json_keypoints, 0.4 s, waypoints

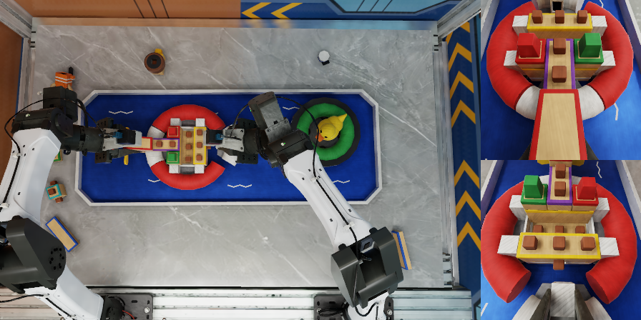R 418 29 67, 4 73 -69, 100 -1 5, 22. L 414 245 62, 1 -71 -71, -100 -1 0, 31. Camera 301 -10 860, 10 -1 -100, 1 -100 1
{"right": {"points": [413.6, -58.5, 149.1, 397.7, 29.0, 65.9, 439.3, 28.5, 67.8]}, "left": {"points": [413.2, 329.2, 147.0, 388.5, 244.3, 62.0, 439.3, 244.7, 62.0]}}

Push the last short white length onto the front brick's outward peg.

{"right": {"points": [415.0, -55.0, 140.6, 404.4, 34.7, 60.9, 424.4, 34.7, 60.8]}, "left": {"points": [413.0, 329.0, 147.3, 404.0, 244.3, 62.2, 424.0, 244.4, 62.3]}}
